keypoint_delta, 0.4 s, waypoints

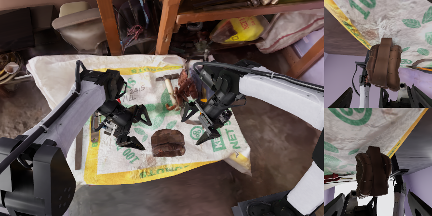R 97 560 238, -54 75 -37, 41 -15 -90, 91. L -55 556 220, 62 74 -25, 18 18 97, 90. Camera 679, 0 87 50, 100 0 0

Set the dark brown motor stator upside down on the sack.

R496503513487492485481464479 L500508513515491496522470490
